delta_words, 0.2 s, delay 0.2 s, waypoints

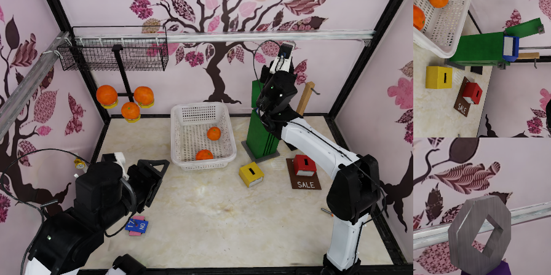R 247 412 675, 44 -23 87, 90 3 -44, 24. L -117 504 318, 47 42 78, 39 -89 24, 61. Camera 873, 0 76 65, 100 1 0

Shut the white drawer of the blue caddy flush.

R left 2 down 6 away 2 tipnear 1 tipright 1 close 24 L up 1 cw 1 close 1
